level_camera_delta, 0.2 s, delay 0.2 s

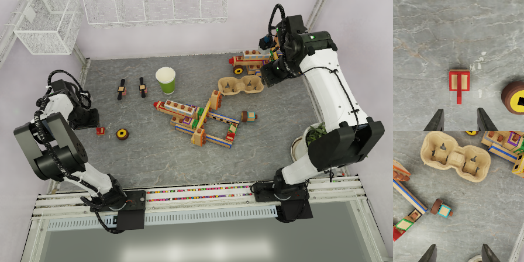R 242 579 512, -7 91 40, 91 -11 41, 45. L -439 761 438, -4 97 22, 99 1 14, 32. Camera 844, -2 88 47, 100 2 0

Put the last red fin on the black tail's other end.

R500500500500500500501 L501500502502501500499
